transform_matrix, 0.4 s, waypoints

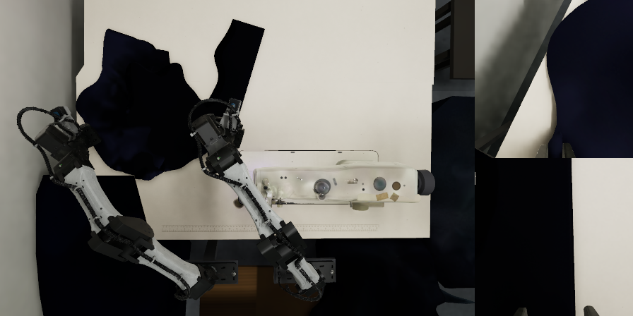R 502 83 61, 53 -17 -83, -29 -96 1, 37. L 487 562 18, 50 23 -83, 43 -90 1, 9. Camera 406 78 993, -2 -2 -100, -1 -100 2
right matrix: 0.793 -0.294 0.533 0.502 -0.239 -0.956 -0.172 0.083 0.560 0.009 -0.828 0.061; gripper: 0.037
left matrix: 0.749 0.433 0.501 0.487 0.367 -0.901 0.230 0.562 0.551 0.012 -0.834 0.018; gripper: 0.009

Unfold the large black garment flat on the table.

right matrix: 0.793 -0.294 0.534 0.502 -0.239 -0.956 -0.172 0.083 0.561 0.009 -0.828 0.062; gripper: 0.036
left matrix: 0.728 0.445 0.521 0.487 0.361 -0.895 0.261 0.577 0.582 -0.002 -0.813 0.024; gripper: 0.000
